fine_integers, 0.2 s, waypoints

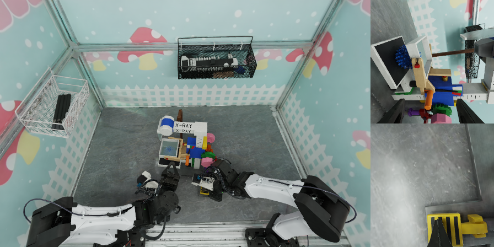R 186 -44 41, 15 54 -83, 97 -23 3, 0. L 219 102 183, 98 -11 -15, 12 -23 97, 71. Camera -121 48 892, 63 -1 -77, -1 -100 0
18552,-4407,4117,-21205,-17000,-6748,0,21851,10219,18257,15327,10943,12023,7052

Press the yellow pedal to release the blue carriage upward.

18154,-5493,2504,-21674,-17176,-6047,0,21842,10210,18246,15335,10930,12009,7130
